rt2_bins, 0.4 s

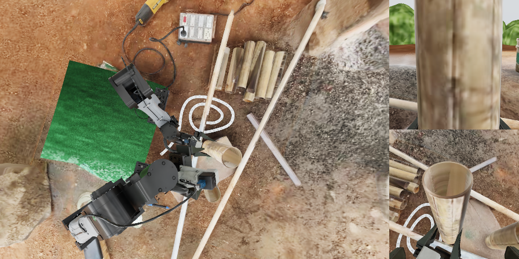R 286 23 519, 72 30 -63, 33 -94 -7, 91. L 332 68 332, 98 -7 17, -7 -100 0, 60. Camera 244 98 957, -1 5 -100, 97 24 0

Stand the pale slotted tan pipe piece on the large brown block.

0 128 128 128 128 128 128 0 128 128 128 129 129 128 203
